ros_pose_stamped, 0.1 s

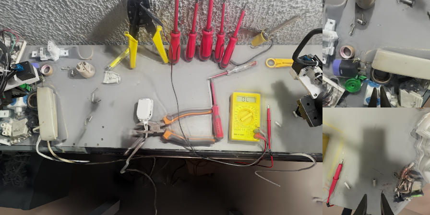R 412 -287 47, 7 1 -100, 45 -89 3, 18. L 402 417 80, 16 -20 -97, -90 -42 -6, 3. Camera 276 23 609, 21 7 -98, 8 -100 -5
right_pose: {position: {x: 0.4124, y: -0.2870, z: 0.0467}, orientation: {x: 0.972, y: 0.234, z: 0.033, w: 0.005}}
right_gripper: {position: 0.0183}
left_pose: {position: {x: 0.4016, y: 0.4166, z: 0.0798}, orientation: {x: 0.835, y: -0.535, z: 0.125, w: 0.041}}
left_gripper: {position: 0.0034}

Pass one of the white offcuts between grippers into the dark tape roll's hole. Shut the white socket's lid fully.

right_pose: {position: {x: 0.4107, y: -0.2882, z: 0.0400}, orientation: {x: 0.971, y: 0.238, z: 0.025, w: 0.003}}
right_gripper: {position: 0.0192}
left_pose: {position: {x: 0.4010, y: 0.4165, z: 0.0707}, orientation: {x: 0.836, y: -0.534, z: 0.119, w: 0.051}}
left_gripper: {position: 0.0000}
